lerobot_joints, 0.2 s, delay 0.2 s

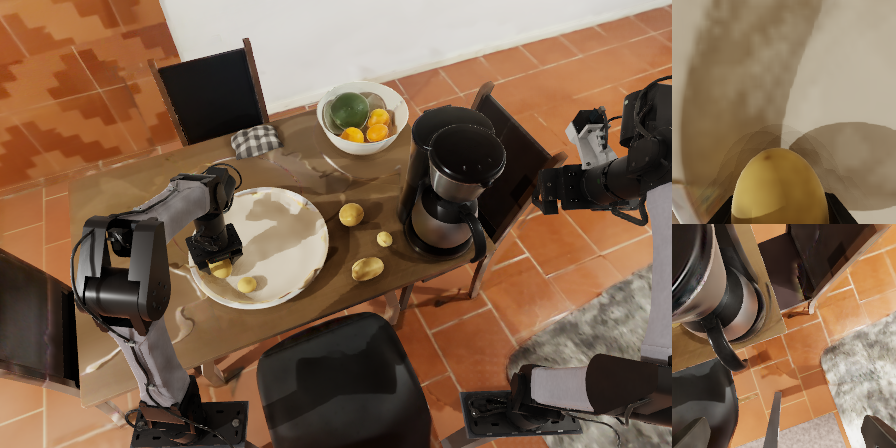R joints -13 76 100 -85 -6 -12, 274 -353 310, 48 0 -87, 1 -100 0, 92. L joints -8 108 75 -61 -5 -35, 321 286 37, -7 11 -99, 44 -89 -13, 49. Camera -127 29 848, 56 -1 -83, -3 -100 -1
{"right_j1.pos": -13.1, "right_j2.pos": 76.3, "right_j3.pos": 99.9, "right_j4.pos": -84.7, "right_j5.pos": -5.7, "right_j6.pos": -12.1, "right_grip.pos": 100, "left_j1.pos": -7.7, "left_j2.pos": 108.1, "left_j3.pos": 75.1, "left_j4.pos": -61.0, "left_j5.pos": -5.4, "left_j6.pos": -34.7, "left_grip.pos": 53}

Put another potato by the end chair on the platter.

{"right_j1.pos": -13.1, "right_j2.pos": 76.3, "right_j3.pos": 99.9, "right_j4.pos": -84.7, "right_j5.pos": -5.7, "right_j6.pos": -12.1, "right_grip.pos": 100, "left_j1.pos": -7.7, "left_j2.pos": 108.1, "left_j3.pos": 75.0, "left_j4.pos": -60.9, "left_j5.pos": -5.4, "left_j6.pos": -34.0, "left_grip.pos": 66}
